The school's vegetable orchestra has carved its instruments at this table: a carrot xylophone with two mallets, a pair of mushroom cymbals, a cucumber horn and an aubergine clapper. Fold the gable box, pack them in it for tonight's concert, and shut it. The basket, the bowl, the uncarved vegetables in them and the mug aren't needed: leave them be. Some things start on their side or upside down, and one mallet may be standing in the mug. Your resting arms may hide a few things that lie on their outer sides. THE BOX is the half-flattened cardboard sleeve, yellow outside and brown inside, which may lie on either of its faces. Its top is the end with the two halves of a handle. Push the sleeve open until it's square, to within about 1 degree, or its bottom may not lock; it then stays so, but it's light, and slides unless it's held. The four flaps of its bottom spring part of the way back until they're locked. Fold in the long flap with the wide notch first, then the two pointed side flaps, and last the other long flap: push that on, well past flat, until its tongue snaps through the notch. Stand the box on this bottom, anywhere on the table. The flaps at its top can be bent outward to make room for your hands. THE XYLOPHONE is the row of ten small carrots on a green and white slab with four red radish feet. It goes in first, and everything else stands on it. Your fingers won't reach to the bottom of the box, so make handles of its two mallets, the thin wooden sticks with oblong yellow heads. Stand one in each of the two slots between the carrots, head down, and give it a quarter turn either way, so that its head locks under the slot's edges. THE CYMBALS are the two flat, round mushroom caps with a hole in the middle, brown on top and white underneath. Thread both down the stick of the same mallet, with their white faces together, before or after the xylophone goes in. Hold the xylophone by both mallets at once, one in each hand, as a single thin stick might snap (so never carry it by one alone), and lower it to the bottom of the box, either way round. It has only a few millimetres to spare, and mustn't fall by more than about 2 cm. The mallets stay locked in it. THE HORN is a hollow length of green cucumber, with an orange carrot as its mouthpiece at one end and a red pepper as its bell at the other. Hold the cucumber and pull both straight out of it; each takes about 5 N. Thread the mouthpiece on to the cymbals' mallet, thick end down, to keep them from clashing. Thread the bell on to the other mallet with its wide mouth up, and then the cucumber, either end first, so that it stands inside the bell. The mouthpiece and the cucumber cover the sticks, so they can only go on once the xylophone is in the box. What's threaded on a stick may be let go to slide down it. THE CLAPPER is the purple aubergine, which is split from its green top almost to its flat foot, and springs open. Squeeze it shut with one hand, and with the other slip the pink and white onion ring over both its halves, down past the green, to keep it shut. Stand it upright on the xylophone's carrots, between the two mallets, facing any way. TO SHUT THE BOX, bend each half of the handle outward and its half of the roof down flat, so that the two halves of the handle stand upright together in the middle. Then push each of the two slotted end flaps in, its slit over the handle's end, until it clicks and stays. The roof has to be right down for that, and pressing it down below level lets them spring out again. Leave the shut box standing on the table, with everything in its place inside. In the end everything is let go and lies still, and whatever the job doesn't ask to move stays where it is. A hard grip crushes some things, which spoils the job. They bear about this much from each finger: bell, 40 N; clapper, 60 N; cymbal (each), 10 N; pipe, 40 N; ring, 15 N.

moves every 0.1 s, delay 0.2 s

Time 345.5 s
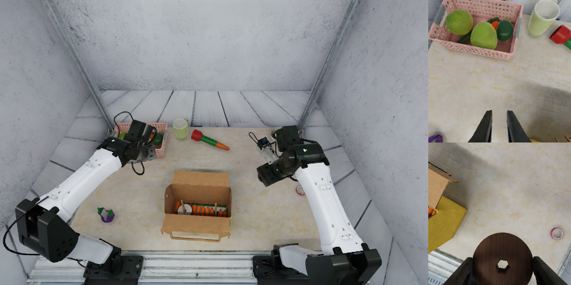C548 R547654351483592534586497550066 L431661378486578561597499523018

R459488498502474503500
R459494497503473503500
R459500497504473504500
R459502498505473504500
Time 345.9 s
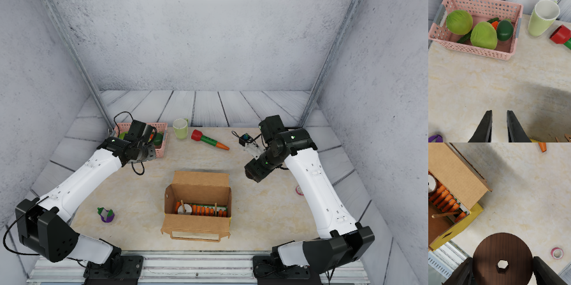C548 R534652350475594525569499572066 L431661378486578561597499523018

R458504499505473505500
R457507499505473506500
R456509500505472507500
R455508500505472507500
